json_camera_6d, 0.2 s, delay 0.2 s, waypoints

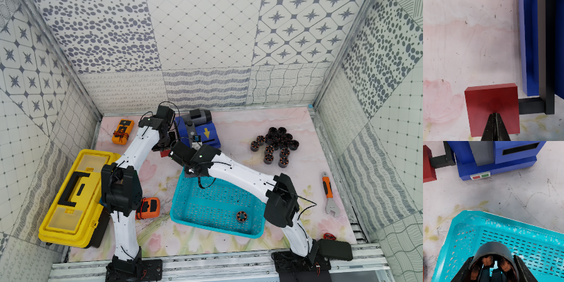R -48 105 933, -3 13 99, 100 -6 4, 42. L -199 24 1048, -6 29 95, 98 -16 10, 2. Camera 995, -1 -56 -83
{"right": {"position": [-0.048, 0.105, 0.933], "rotation": [-0.065, -0.990, 0.125, 0.997, -0.061, 0.038], "gripper": 0.042}, "left": {"position": [-0.199, 0.024, 1.048], "rotation": [-0.181, -0.943, 0.279, 0.982, -0.157, 0.105], "gripper": 0.002}}

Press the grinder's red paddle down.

{"right": {"position": [-0.027, 0.038, 0.947], "rotation": [-0.120, -0.988, 0.095, 0.989, -0.110, 0.101], "gripper": 0.031}, "left": {"position": [-0.199, 0.024, 1.048], "rotation": [-0.175, -0.944, 0.279, 0.983, -0.152, 0.104], "gripper": 0.002}}
